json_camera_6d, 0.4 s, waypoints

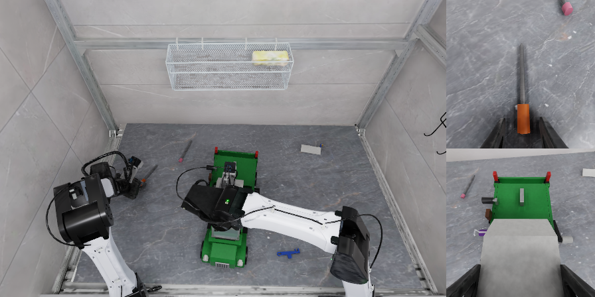R 16 139 787, 10 -13 99, 99 10 -9, 83. L -330 137 1028, 32 -2 95, 89 36 -29, 39. Camera 899, 0 -63 -78
{"right": {"position": [0.016, 0.139, 0.787], "rotation": [0.085, -0.986, -0.141, 0.992, 0.097, -0.085], "gripper": 0.083}, "left": {"position": [-0.330, 0.137, 1.028], "rotation": [0.336, -0.933, -0.129, 0.886, 0.359, -0.292], "gripper": 0.039}}

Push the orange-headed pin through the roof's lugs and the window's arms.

{"right": {"position": [0.016, 0.138, 0.787], "rotation": [0.083, -0.987, -0.141, 0.992, 0.096, -0.087], "gripper": 0.043}, "left": {"position": [-0.331, 0.139, 1.029], "rotation": [0.340, -0.933, -0.118, 0.888, 0.360, -0.286], "gripper": 0.039}}
